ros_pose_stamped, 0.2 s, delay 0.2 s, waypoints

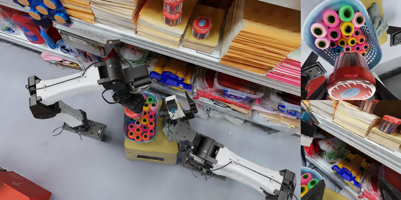R 183 -86 10, 89 42 -16, 45 -83 32, 87. L 112 64 -34, -11 -20 -97, -29 -93 23, 67. Camera -91 -76 705, 32 11 -94, 29 -96 -1
right_pose: {position: {x: 0.1828, y: -0.0863, z: 0.0099}, orientation: {x: -0.707, y: -0.287, z: -0.646, w: 0.034}}
right_gripper: {position: 0.0872}
left_pose: {position: {x: 0.1121, y: 0.0641, z: -0.0337}, orientation: {x: 0.982, y: -0.150, z: -0.040, w: 0.109}}
left_gripper: {position: 0.0671}

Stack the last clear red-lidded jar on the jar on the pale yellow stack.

right_pose: {position: {x: 0.1658, y: -0.0473, z: -0.0054}, orientation: {x: -0.671, y: -0.346, z: -0.653, w: 0.059}}
right_gripper: {position: 0.0882}
left_pose: {position: {x: 0.2030, y: 0.0240, z: -0.0093}, orientation: {x: 0.953, y: 0.172, z: -0.109, w: 0.225}}
left_gripper: {position: 0.0252}
